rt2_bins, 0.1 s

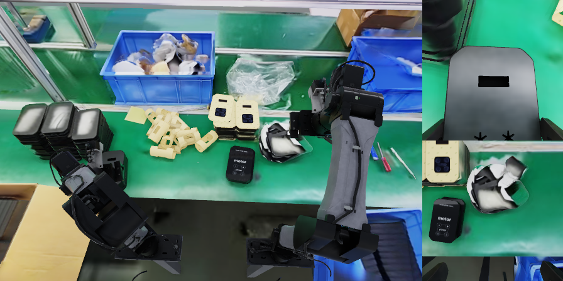R 275 -256 293, 44 0 -90, 0 -100 0, 92. L 240 386 60, 63 -1 -78, 16 -98 13, 92. Camera -137 -2 846, 55 3 -83, 4 -100 -1

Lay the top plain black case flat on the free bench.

0 128 128 128 128 128 128 0 128 127 127 134 130 128 0
